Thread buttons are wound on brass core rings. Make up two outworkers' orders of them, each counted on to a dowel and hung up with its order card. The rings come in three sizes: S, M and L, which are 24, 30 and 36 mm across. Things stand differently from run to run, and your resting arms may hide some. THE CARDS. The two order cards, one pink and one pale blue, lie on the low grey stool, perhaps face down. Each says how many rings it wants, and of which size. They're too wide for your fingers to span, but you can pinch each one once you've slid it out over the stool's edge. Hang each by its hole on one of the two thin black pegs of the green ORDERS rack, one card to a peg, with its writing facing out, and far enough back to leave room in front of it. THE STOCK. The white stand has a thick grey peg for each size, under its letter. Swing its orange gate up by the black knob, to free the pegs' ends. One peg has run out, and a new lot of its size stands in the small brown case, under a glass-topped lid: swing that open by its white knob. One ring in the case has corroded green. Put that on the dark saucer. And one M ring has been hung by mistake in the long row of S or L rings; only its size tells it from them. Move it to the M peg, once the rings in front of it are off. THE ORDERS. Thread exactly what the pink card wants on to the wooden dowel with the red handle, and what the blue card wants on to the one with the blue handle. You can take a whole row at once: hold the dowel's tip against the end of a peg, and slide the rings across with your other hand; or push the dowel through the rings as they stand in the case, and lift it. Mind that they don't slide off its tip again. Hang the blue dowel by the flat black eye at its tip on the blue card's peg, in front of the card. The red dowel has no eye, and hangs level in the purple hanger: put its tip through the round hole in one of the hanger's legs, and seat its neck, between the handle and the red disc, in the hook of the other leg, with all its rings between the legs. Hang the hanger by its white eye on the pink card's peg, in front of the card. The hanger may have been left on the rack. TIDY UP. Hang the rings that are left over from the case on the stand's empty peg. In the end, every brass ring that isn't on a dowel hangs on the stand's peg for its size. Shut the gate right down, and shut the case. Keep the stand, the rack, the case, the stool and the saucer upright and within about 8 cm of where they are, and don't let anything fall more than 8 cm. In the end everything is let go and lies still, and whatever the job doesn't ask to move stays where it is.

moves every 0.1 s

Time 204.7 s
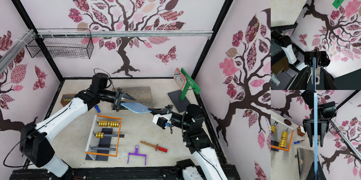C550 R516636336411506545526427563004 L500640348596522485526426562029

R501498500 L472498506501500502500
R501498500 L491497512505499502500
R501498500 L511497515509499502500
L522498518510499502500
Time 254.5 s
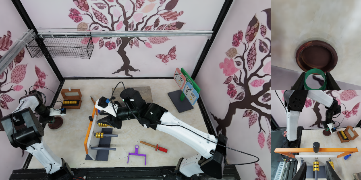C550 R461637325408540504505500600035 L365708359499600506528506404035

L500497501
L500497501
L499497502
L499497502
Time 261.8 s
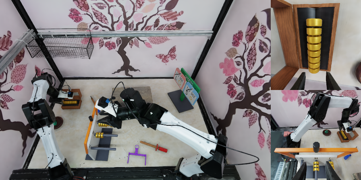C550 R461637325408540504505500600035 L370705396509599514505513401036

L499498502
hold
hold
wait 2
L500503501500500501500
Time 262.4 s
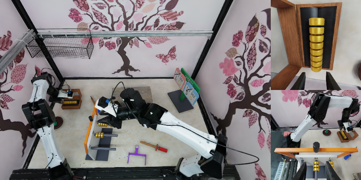C550 R461637325408540504505500600035 L369704397508599515504514401036

L500505503501500501500
L502510503
L503513501
L503512499
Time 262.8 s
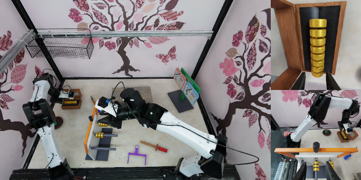C550 R461637325408540504505500600035 L370707397508599515503515401036

L501509500499500500500
L500507501
L500507501
L500508501
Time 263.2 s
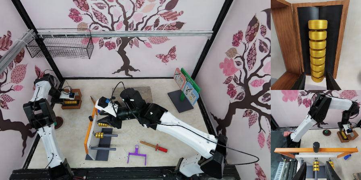C550 R461637325408540504505500600035 L370709398508598516503515401036

L501509499
L502510496
L502509496
L501505497
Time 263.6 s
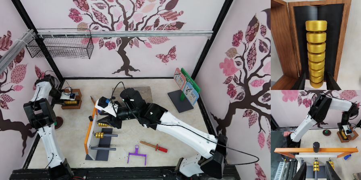C550 R461637325408540504505500600035 L371711398508599515503515401036

L500502499
L500502498
L500502498
L500502497
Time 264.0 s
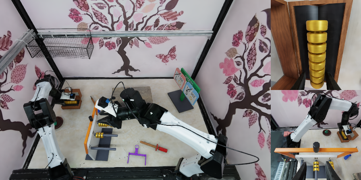C550 R461637325408540504505500600035 L371711398508599515503515401036

L500501498
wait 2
L500500498499500500495
L500500498499500500495
L500500499499500500490
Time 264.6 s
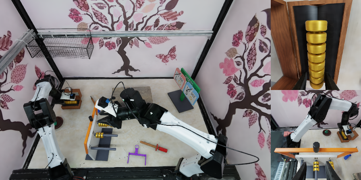C550 R461637325408540504505500600035 L371711398508599515503515401030

L500500499499500500490
L500500499499500500490
L500500500500500500490
L500500500500500500495
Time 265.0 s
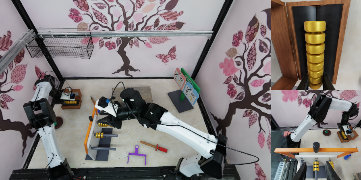C550 R461637325408540504505500600035 L371711397509599514503514401023

L500500500500500500495
L501500500500499500495
L502499501500499500505
L505499501
L507498502
L510498502
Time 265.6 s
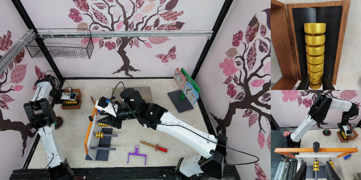C550 R461637325408540504505500600035 L372711397509599514503514401023

L512498502
L512498501
L514497500500500500500
L512494499
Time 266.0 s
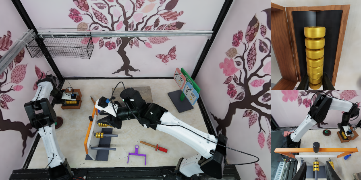C550 R461637325408540504505500600035 L372711397507599513504513401023

L511492497499500499500
L510486495
L510480494498500498500
L510470492497500497500
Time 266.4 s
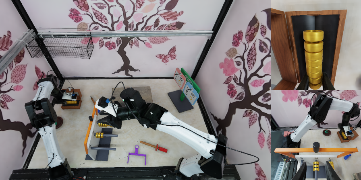C550 R461637325408540504505500600035 L374710396508599511503511401023

L510461491497500497500
L504463499501499499500
L501472504503499499500
L501486503
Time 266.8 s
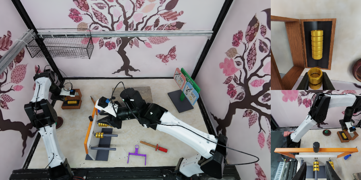C550 R461637325408540504505500600035 L375699397507599514503513401023

L501493502
L502499500
L501499500
L501498502
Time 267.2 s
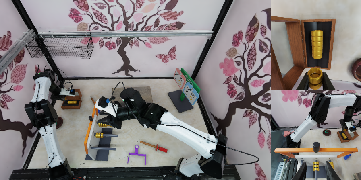C550 R461637325408540504505500600035 L375699397508599513503512401023

L501496502
L500496502
L500497501
L499498501
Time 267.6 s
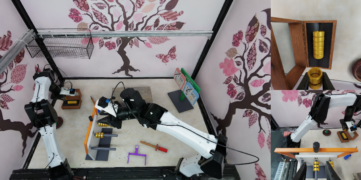C550 R461637325408540504505500600035 L375698397509599514503513401023

hold
hold
hold
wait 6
R506506495495499502500 L512494505503496500500
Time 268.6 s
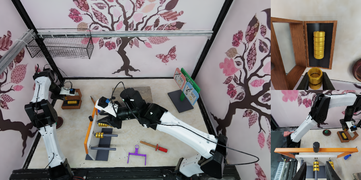C550 R461637325408540504505501600035 L375698398509599514504514401023

R512512491489497503500 L523488510506493499500
R521522489485497502500 L535482508507492498500
R526523488484497501500 L543471506509493498500
R528521487485497502500 L545460504511493498500
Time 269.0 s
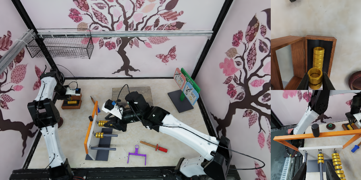C550 R467646324409542499505514599035 L386699398510599514510513401023

R520511488489497503500 L530462505511494499500
R520514488489497503500 L529466504510494499500
R521518488488497502500 L531472502509494499500
R527526487486497501500 L538473499508494499500
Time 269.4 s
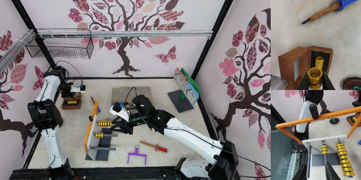C550 R474653322409542494505526597035 L396693398511598519515517403023

R520517489489497501500 L530474501508495499500
R520517488489497501500 L530469503509495499500
R522519487488497501500 L530469503509494499500
R528528486485497500500 L535469500509493499500
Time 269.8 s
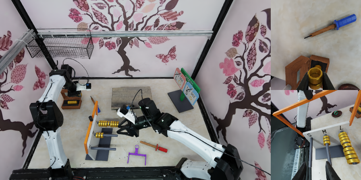C550 R481661321410542489506536593035 L407688398512597523519520404023

R521521487488497501500 L527473500508495500500
R520521487488497501500 L529471500509495500500
R523524486487497500500 L528470501509495500500
R529530487485498499500 L533469501510494501500
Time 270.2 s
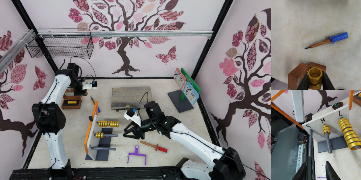C550 R488669320410541486508546588035 L418684397514596525522522405023

R524526487487497499500 L528471501510495501500
R525528485486496499500 L531469502511496501500
R526530483485496500500 L530468502511495500500
R531536483483497499500 L533466502512494500500
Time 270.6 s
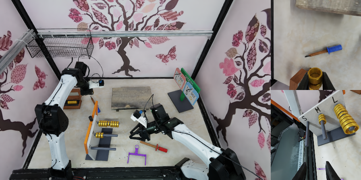C550 R496677320410541483510555583035 L430680397514595528524525406023

R525532482484497499500 L527467503512495500500
R524531481483496499500 L529462504514495500500
R525530480483496500500 L529459504516495500500
R529533481480497500500 L533455505517495500500
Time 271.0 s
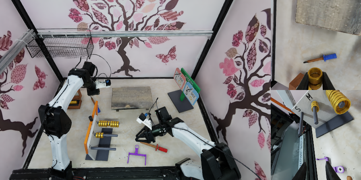C550 R503687320411541480513565575035 L441677395514594531525527407023

R524527479482497500500 L529456505517496499500
R515516479486497502500 L528453508520493499500
R508505480490497503500 L526451509523490500500
R504500483492498503500 L518454511522490500500
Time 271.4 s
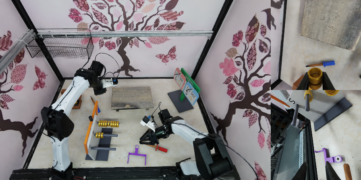C550 R508693319412541476513570571035 L452671394512591540527536411023

R503500485491499503500 L523455504523492500500
R502500486491499503500 L524457499523493501500
R502500486491499502500 L526458495523494502500
R502500486491499502500 L529461488522495504500
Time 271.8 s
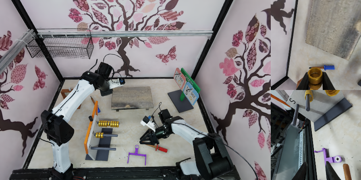C550 R508693319412541476513570571035 L462665391509585551527547416023

R502499486491499502500 L526465483521495505500
R502500488492499502500 L521469480520494505500
R501499492494500501500 L516473477517494505500
R501499495497500501500 L513476474515495504500
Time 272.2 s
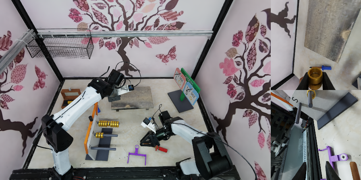C550 R509693316412538472511575566035 L473663381504581558522556420023

R500499498 L510479472513495504500
L505481477511495503500
L503483475509494502500
L500487470506494503500
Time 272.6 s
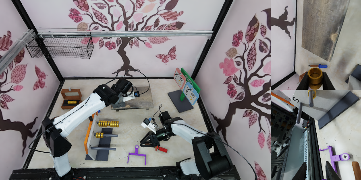C550 R509693315411537472511575565035 L478663372501580561519559422023

L499490463504495504500
L498489469504495503500
L496489468504495502500
L495490467503495502500
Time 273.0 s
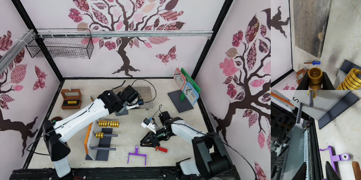C550 R509693315411537472511575565035 L482664360497581558516558420023

L496492461502495502500
L496490471503496501500
L496493471503497500500
L496495470503498500500
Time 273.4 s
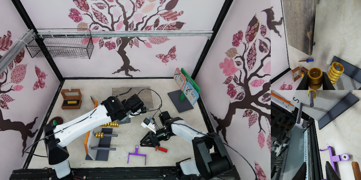C550 R509693316411537472511575565035 L485666349496584554515554417023

L498496466503498499500
L501499462503501499500
L499502462503502498500
L497506463502503498500
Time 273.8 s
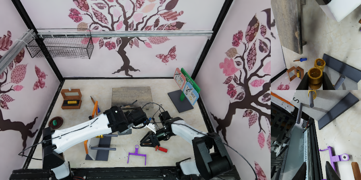C550 R509693316411537472511575566035 L487670335497586552510552415023

L497501474503502497500
L498504475503503495500
L498508474502504494500
L498514468501506494500
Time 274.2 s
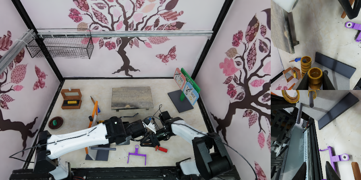C550 R509693316411537472511575565035 L486675325498587549504549413023

L501507476502504493500
L501509477502504492500
L500510479502504492500
L497513477501505493500
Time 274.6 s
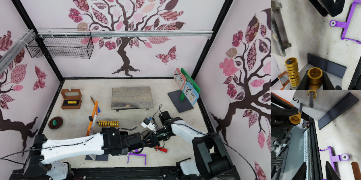C550 R509693316411537472511575565035 L485681315502588547499547412023

L499510479501505493500
L501505486502503493500
L499503490503502494500
L497501494503502494500
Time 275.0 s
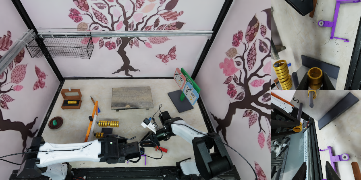C550 R509693316411537472511575565035 L484685309506589545495545411023

L494500495503501495500
L494499497503501495500
L496498497503501495500
L496499497503501495500
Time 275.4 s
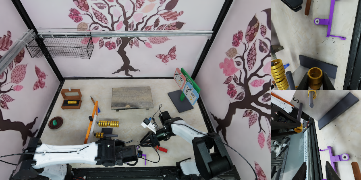C550 R509693316411537472511575565035 L482687307507589544494545411023

L496499498503501495500
L496498499503501496500
L497497501503500496500
L498496502504500496500
